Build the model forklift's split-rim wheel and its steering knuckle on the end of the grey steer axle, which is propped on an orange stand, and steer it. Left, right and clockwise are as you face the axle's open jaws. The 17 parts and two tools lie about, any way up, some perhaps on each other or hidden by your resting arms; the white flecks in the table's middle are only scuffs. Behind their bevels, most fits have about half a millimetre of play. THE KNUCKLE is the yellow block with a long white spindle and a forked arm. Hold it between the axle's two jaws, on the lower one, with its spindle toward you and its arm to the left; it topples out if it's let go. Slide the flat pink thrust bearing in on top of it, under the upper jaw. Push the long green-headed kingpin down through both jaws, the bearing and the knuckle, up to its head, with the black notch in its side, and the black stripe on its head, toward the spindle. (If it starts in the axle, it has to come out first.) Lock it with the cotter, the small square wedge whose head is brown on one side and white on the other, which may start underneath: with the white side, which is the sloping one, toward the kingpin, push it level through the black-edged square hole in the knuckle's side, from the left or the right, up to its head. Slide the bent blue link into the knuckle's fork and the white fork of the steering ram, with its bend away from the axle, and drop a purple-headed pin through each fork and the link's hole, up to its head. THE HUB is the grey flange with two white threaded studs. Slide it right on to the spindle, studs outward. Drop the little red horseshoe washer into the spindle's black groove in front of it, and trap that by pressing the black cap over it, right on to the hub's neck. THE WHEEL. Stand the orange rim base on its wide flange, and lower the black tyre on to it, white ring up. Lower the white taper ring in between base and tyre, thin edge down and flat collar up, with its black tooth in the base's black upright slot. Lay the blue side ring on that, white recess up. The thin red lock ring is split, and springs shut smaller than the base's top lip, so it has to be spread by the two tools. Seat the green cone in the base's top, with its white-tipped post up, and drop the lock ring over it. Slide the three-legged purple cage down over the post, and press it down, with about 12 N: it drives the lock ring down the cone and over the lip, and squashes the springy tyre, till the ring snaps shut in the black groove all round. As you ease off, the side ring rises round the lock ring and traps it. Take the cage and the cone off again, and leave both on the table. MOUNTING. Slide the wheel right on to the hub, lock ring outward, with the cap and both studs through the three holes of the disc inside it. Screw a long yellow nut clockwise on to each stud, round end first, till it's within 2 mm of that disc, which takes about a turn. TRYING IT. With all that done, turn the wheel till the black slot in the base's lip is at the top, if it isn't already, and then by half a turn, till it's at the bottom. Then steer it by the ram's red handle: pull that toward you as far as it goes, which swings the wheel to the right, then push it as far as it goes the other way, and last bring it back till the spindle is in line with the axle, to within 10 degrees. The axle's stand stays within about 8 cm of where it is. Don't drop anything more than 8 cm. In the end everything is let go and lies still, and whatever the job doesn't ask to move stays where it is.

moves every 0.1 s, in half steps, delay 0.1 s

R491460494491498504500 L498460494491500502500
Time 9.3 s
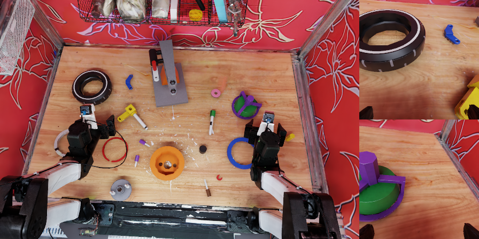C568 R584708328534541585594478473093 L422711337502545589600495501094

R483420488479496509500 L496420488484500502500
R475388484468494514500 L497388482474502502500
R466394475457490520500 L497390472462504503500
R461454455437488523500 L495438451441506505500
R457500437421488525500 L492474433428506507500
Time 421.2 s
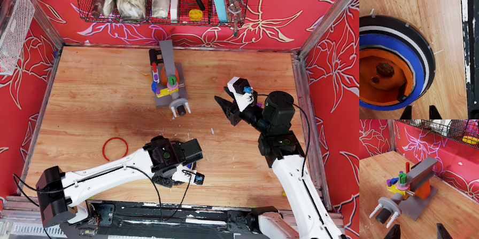C568 R533658334437531571573493568043 L491697277501600500470500404016

R554548524469518486500
R555552523468518484500
R549546521472514486500
R555552523469516486500
R556558520468516484500
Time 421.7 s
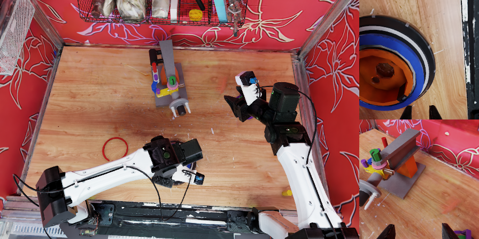C568 R544667339449549571580498560049 L491697277501600500470500404016

R550550520472516486500
R554556522472516486500
R557562519469518486500
R554556522472516486500
R556562520472516486500
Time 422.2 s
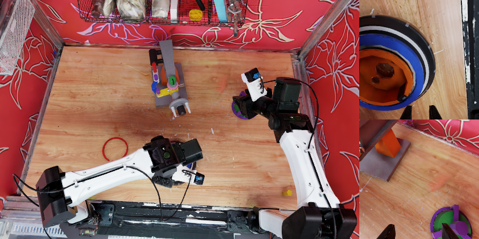C568 R554678343461564566586500551049 L491697277501600500470500404016

R556564520471516485500
R555560519472516486500
R553562520473516488500
R549558515476516488500
R544552515477514490500
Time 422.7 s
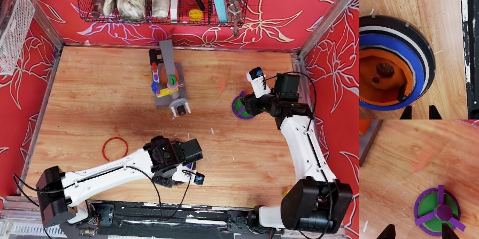C568 R564690346474577558591501541049 L491697277501600500470500404016

R535540513481510492500
R528532511485508494500
R524528509486508495500
R520526507486506495500
R519524508488506497500
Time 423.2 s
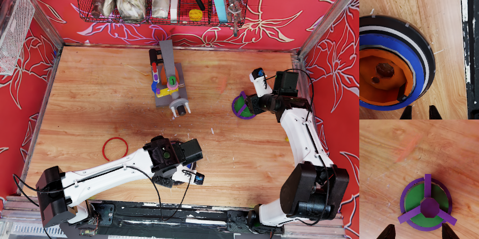C568 R570697348481584552594499535049 L491697277501600500470500404016

R518522507490506497500
R516520505490504497500
R515520506490504497500
R513520508489504498500
R509516506492504499500
